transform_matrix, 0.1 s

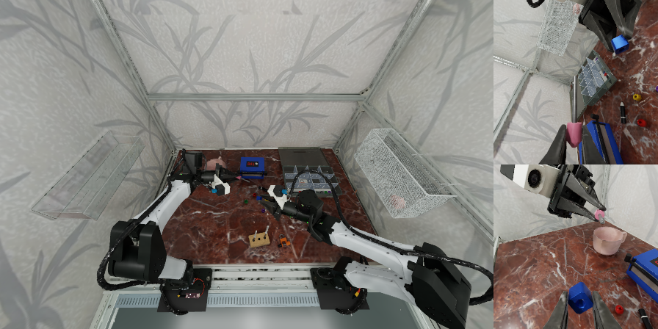R 248 -2 217, 44 88 -18, 89 -45 0, 21. L 332 101 253, 12 -97 -21, -48 13 -87, 13. Camera -45 55 798, 63 1 -77, 0 -100 -1
right matrix: 0.086 0.891 0.445 0.248 0.163 -0.453 0.876 -0.002 0.983 -0.003 -0.184 0.217; gripper: 0.021
left matrix: -0.871 -0.475 0.122 0.332 -0.206 0.129 -0.970 0.101 0.445 -0.870 -0.211 0.253; gripper: 0.013

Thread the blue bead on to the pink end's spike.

right matrix: 0.007 0.812 0.583 0.276 -0.079 -0.581 0.810 0.016 0.997 -0.052 0.061 0.266; gripper: 0.000
left gripper: 0.000
